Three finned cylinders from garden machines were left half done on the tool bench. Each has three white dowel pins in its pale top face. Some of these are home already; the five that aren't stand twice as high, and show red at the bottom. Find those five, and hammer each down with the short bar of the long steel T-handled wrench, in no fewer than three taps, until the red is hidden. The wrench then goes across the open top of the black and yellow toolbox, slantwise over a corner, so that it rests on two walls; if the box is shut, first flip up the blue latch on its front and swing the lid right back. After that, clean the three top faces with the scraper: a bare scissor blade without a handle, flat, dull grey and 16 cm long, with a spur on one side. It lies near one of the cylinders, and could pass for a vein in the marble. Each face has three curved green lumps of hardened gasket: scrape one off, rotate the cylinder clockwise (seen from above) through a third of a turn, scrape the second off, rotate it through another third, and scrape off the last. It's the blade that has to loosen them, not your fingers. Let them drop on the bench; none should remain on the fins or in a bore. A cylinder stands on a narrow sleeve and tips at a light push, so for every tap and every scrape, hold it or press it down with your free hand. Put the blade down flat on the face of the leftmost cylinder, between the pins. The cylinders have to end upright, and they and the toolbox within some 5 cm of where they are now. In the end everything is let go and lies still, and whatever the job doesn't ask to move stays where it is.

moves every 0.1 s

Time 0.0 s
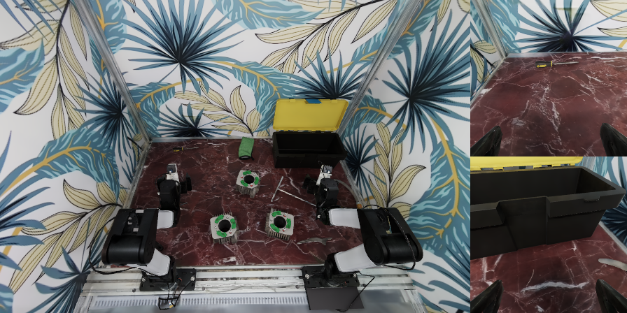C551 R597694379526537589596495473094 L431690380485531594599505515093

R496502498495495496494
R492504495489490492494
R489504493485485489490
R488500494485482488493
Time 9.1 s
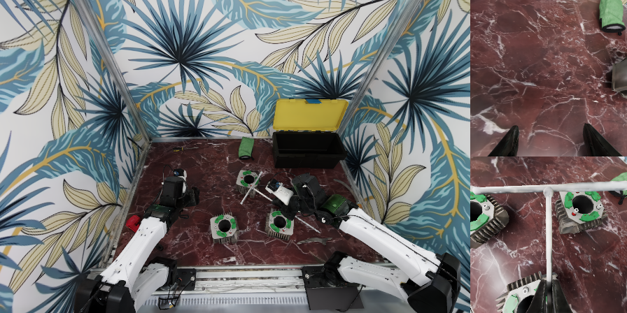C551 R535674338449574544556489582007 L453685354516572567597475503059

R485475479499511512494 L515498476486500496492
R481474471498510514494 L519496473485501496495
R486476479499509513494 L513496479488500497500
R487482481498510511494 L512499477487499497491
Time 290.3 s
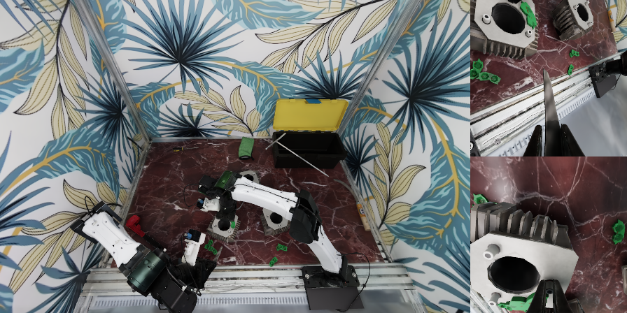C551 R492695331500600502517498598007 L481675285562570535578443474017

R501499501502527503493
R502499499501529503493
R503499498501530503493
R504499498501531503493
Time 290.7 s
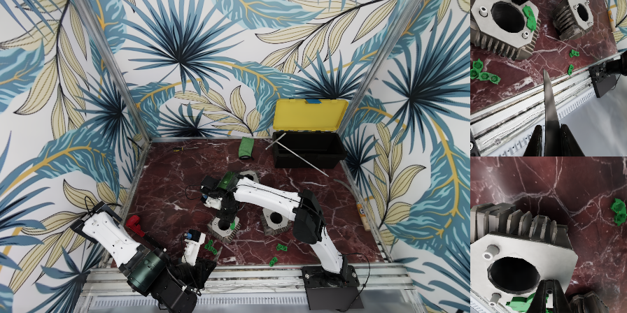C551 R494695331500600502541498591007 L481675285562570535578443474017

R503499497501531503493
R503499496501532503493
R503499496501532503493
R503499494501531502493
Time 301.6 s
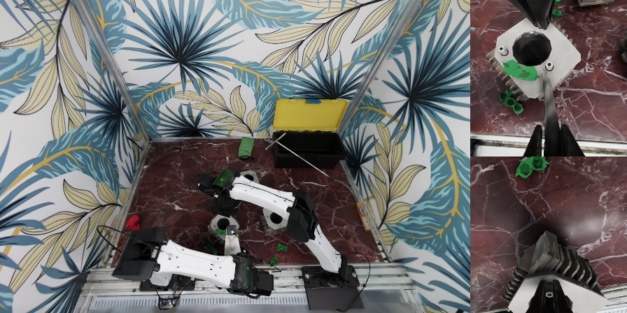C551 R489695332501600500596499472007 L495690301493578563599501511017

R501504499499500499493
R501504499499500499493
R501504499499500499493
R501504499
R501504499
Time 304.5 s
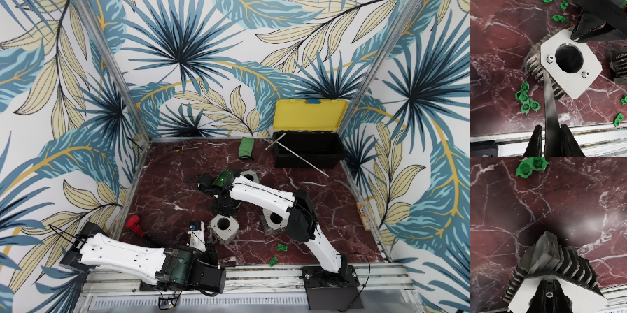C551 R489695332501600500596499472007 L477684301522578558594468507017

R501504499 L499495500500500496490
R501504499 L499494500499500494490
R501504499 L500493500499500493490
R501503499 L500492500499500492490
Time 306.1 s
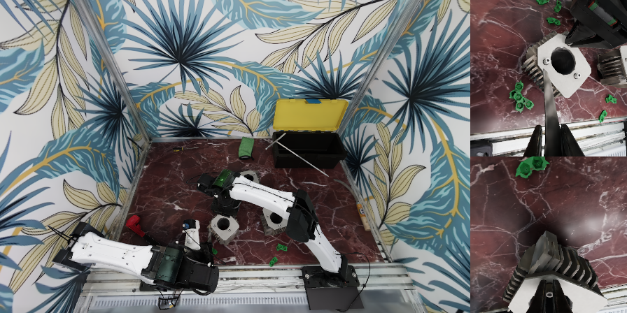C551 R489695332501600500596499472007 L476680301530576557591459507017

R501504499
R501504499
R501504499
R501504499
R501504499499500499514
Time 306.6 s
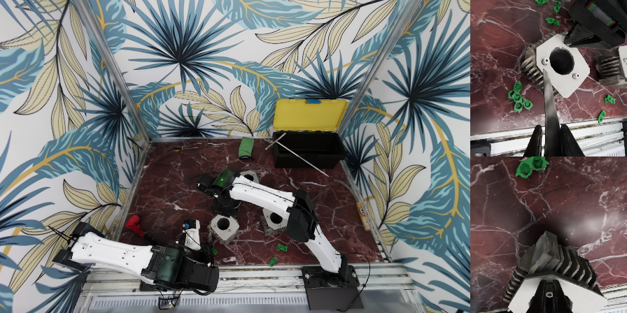C551 R489695332501600500596499472008 L476680301531576557590458507017

R501503499499500499509
R501504499499500499506
R502504499
R501504499
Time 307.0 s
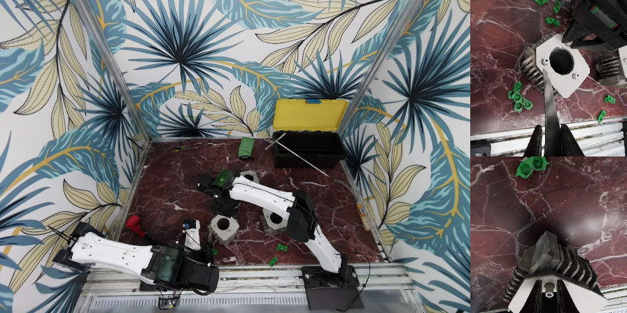C551 R489695332501600500596499472015 L476680301531576557590458507017

R501504499
R501504499
R501504499
R501503499
R501504499
R501504499
R501489499501500503500
R501474499503500506500
R501460499504501510500
R500446500506501513500
R498445501506501514500
R503440503508500515500 L505491509503498503490
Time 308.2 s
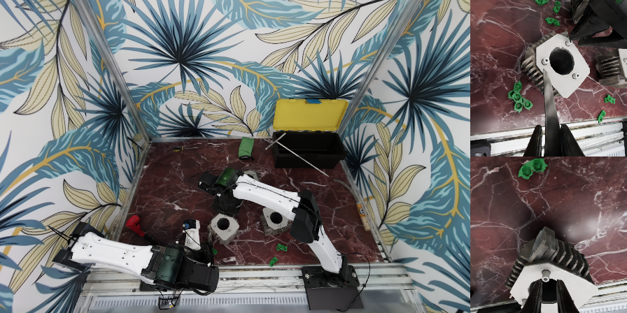C551 R490690331498600502596502472015 L476680301530576558591459507017

R508439505509500516500 L510483518507496506490
R522448509509499513504 L516484525510495509490
R531456514510499510500 L521486528512496508490
R537465519510498508500 L522492529512496508490
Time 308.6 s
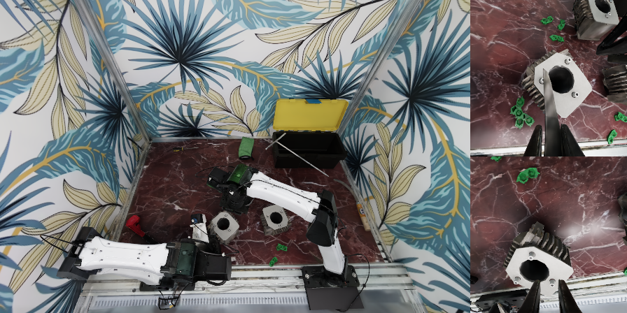C551 R498681331495600505596506473018 L479680308515574566595471511017

R525471519510499508500 L517492521509498504490
R524473519510498507505 L519498521509498504490
R527472519510497507505 L519506522509497504490
R534472518510497506500 L520515527510495507490
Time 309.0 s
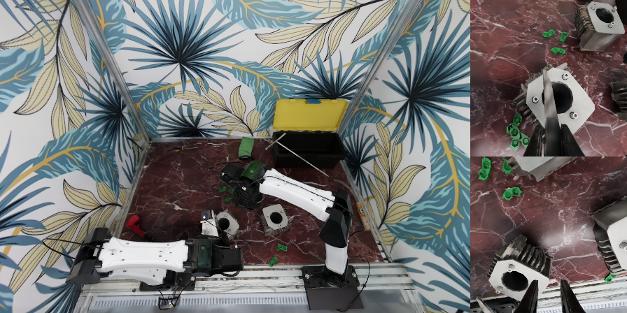C551 R509680334498600507597504475023 L483683315505570572597480513017

R527470516510498507500 L517511520508497504490
R527470518511498507505 L511503512506499500490
R530472518511497506505 L507495506504500497490
R537475518510497504500 L503494504503500498490
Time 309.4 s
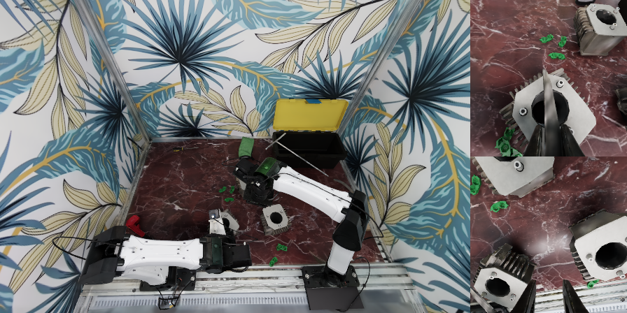C551 R520678337499599511597503476027 L487686318502566575597482513017

R528474516510497505500 L501496503
R528474517510497505500 L500496503
R532475516510497504500 L500496502
R538476516510496502500 L499497502
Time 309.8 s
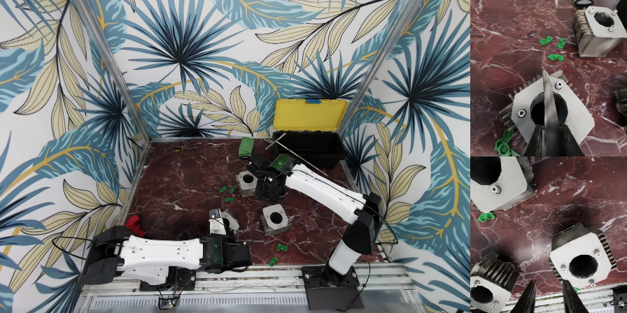C551 R531676341502599513597501478027 L487685318502566575597482513017

R530476515510497503500 L499497501
R530476515510497503508 L500498501
R534478514509497502508
R538479514509496501505
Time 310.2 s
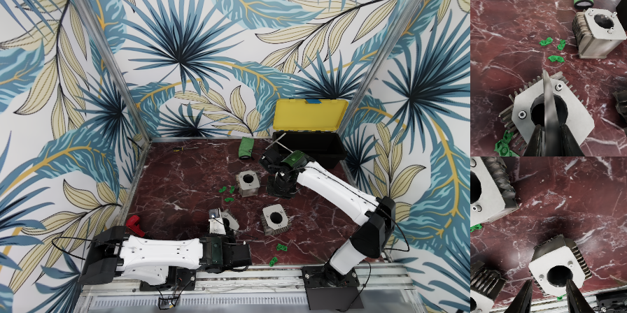C551 R542675345505599515598499479035 L487685319502565576597482513017

R532478513509497501500
R526478511509496502505
R523480509509496502500
R522481508508497502500
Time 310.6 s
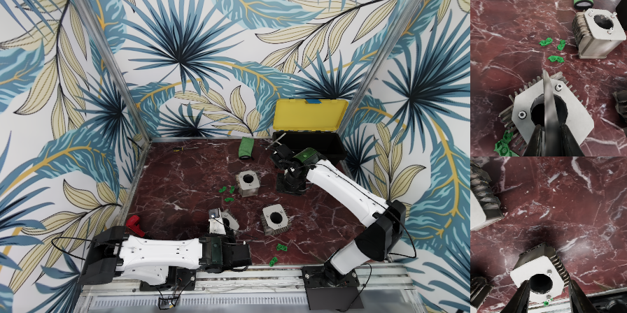C551 R550674347507598517598496481039 L487685319502565576597481513017

R520480509508498502500
R516480508509498502500
R512481507509498503500
R511481506509499503500
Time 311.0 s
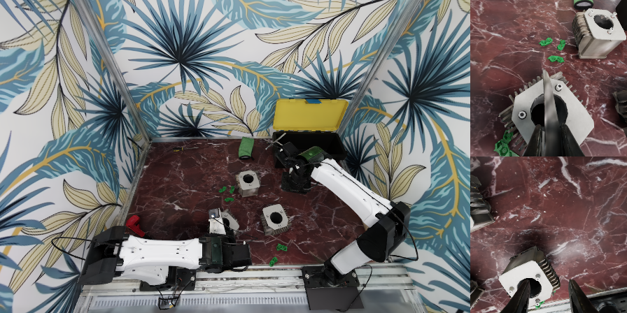C551 R555673349509598517598494482039 L487685319502565576597481513017

R511481506509499504500
R511481506508499504500
R511482506508499503500
R508482506509499504500
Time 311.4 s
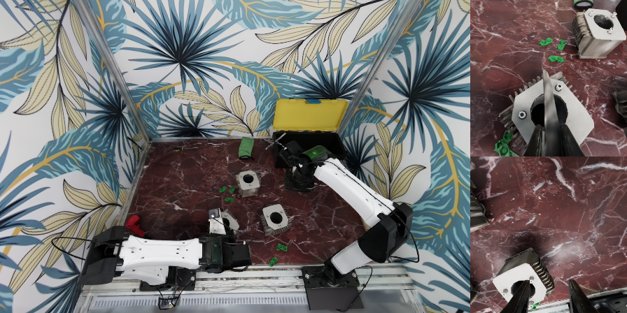C551 R558673349510598517598493483039 L487685319502565576597481513017

R504482505509499504500
R503482504509500504500
R502482504509500505500
R502482504509500505500
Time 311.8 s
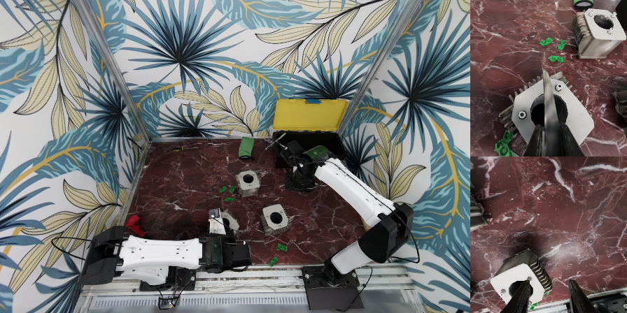C551 R559673349511598517598492484039 L487685319502565576597481513017

R501482504509501505500
R501484504508501504500
R500489504505500503500
R499496504503500502500
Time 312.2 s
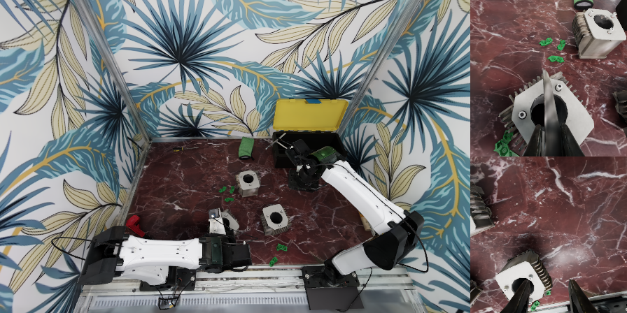C551 R560669349508597523598496483039 L487685319502565576597481513017

R498499504
R498499502
hold
hold
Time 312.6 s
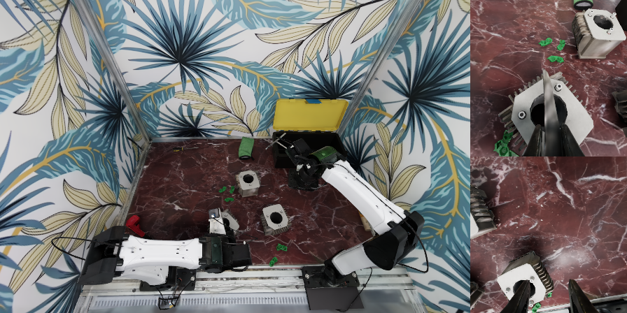C551 R560669350507597524598497483039 L487685319502565576597481513017

hold
L498501509500495502490
L496503518499491503490
L494505524499488505490
L494507523499489505490
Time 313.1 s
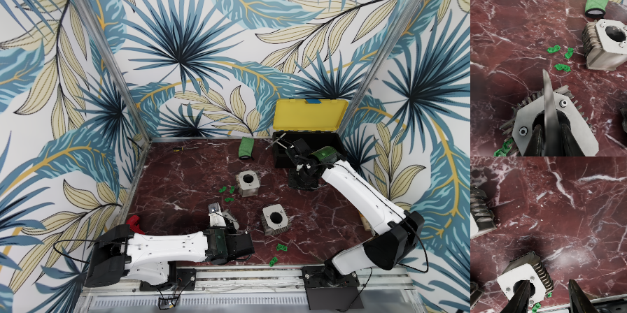C551 R560669350507597524598497483039 L485685325493565576596483524017

L497506516499492504490
L499509509498496505490
L501512503498498506490
L500512501498499506490
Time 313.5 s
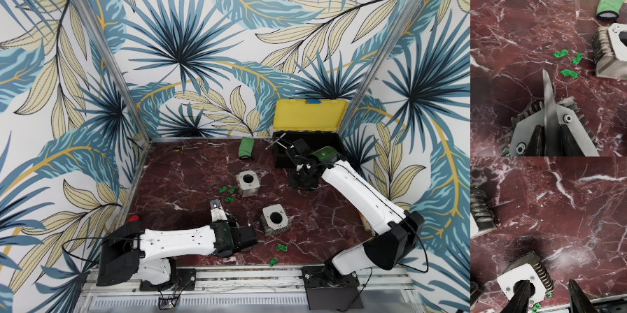C551 R560669350507597524598497483039 L485687328485565574595488529017

L500512500498500506490
L499511499498500505490
L499511499498500505490
L499512499498500505490
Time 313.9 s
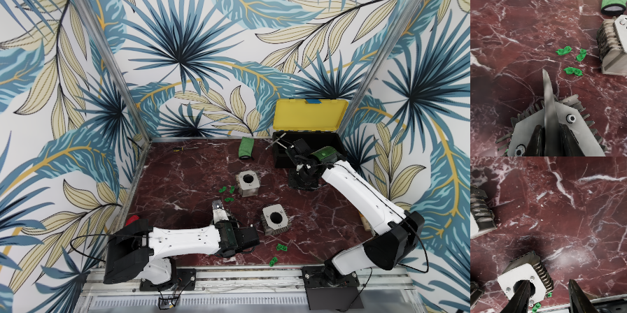C551 R560668350507597524598497483039 L485689328483566573595492529017

L500512499498500506490
L500512499498500506490
L499509499498500504490
L498506499499500503490
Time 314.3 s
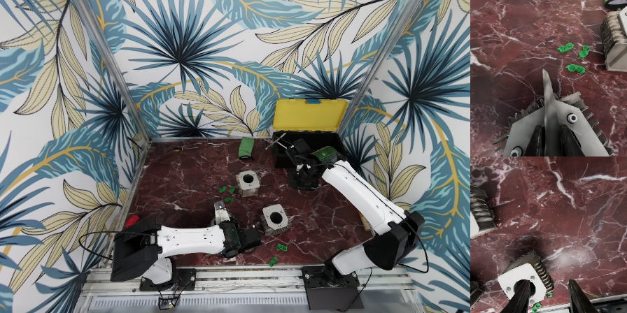C551 R559668350507597524598498483039 L485692329480566573596496529017

L498504499
L498504499
L498504499
L498504499
L498504499
L498504499
L498503499
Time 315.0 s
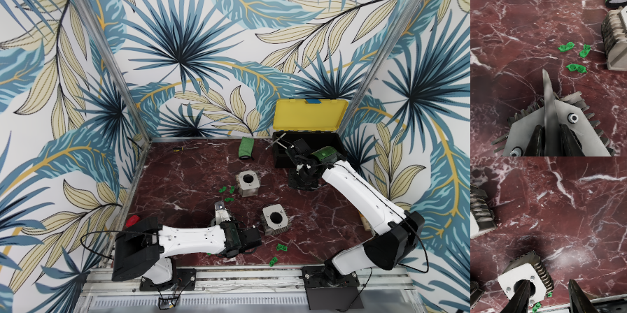C551 R559668350507597524598498483039 L485692329480566572596497529017

L499502499
L499502499
L499501499
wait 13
L499501500500500500514
L499501500500500500508
L499501500500500500507
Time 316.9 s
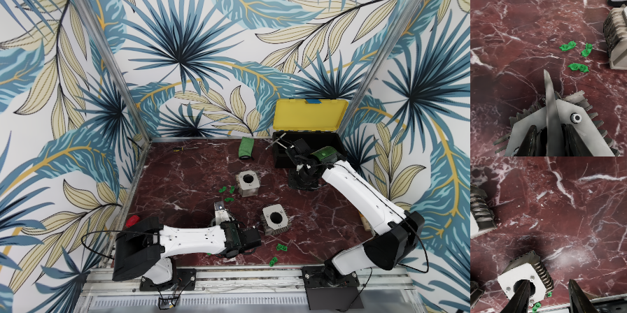C551 R559668350507597524598497483039 L485693328479566572596499529026

hold
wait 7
L501490500501500495500
L501481500503500490500
L501471499504500485500
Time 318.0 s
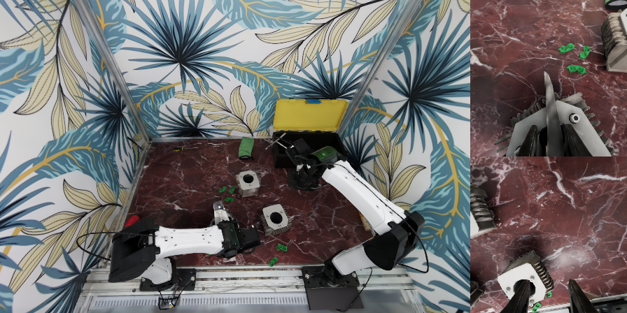C551 R559668350507597524598497483039 L485690328482566573595493529026

L501467498504501483500
L503466494504503482505
L504466489504506482505
L506466484503508482508
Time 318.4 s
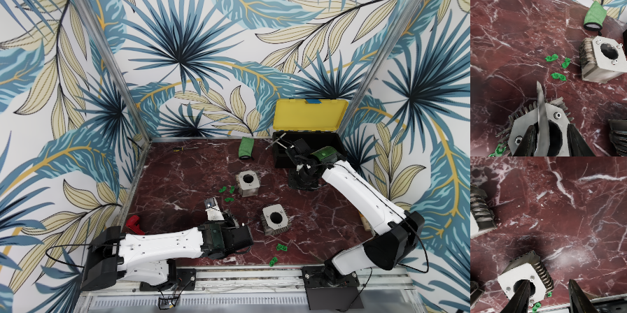C551 R559668350507597524598497483039 L485678327498564577593472526031

L506465483503509482506
L506465483503509482509
L506465483503509482506
L505476488502506488500
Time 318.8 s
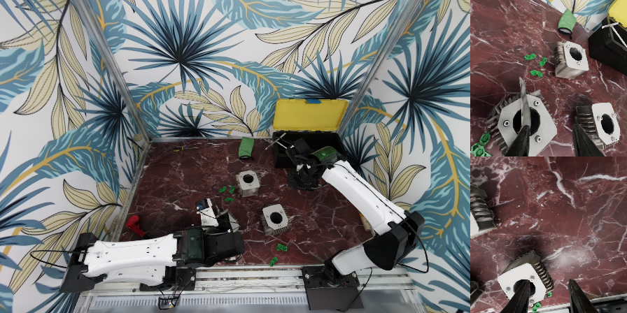C551 R559668350507597524598497483039 L487667321518559579587453515040

L503487494501503494500
L502494499
L502495500
L502495500
L503495500
L503495500
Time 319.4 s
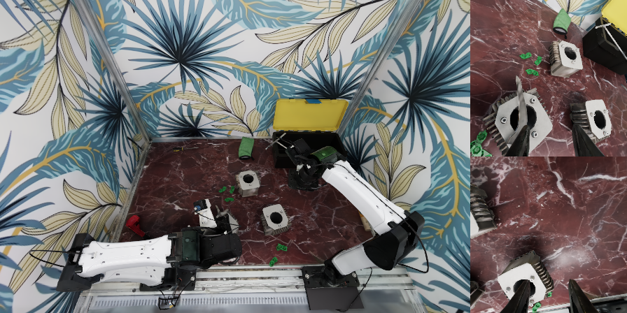C551 R559668350507597524598497483039 L487666320520558579586451514040

L502495500
L502495500
L501497500
hold
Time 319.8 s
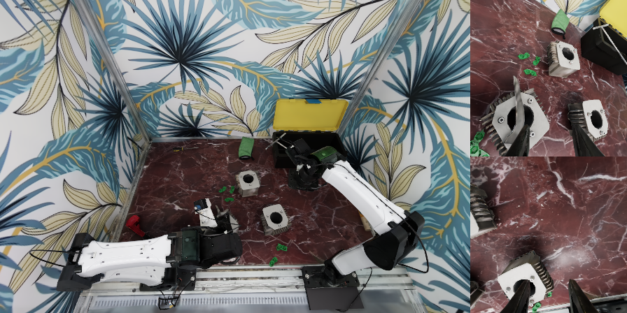C551 R559668350507597524598497483039 L488665320521558579586450514040

hold
hold
hold
hold
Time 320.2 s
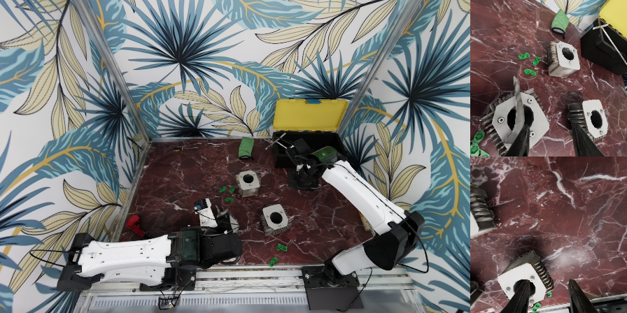C551 R559668350507597524598497483039 L488665320521558579586450514040

hold
hold
hold
hold
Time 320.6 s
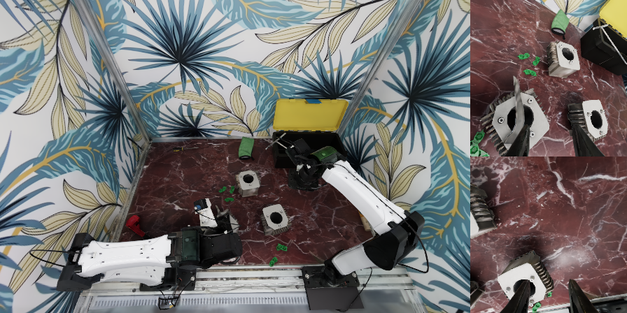C551 R559668350507597524598497483039 L488665320521558579586450514040

hold
hold
hold
hold
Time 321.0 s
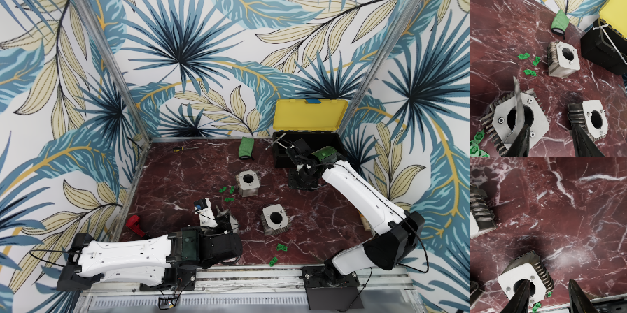C551 R559668350507597524598497483039 L488665320521558579586450514040

done
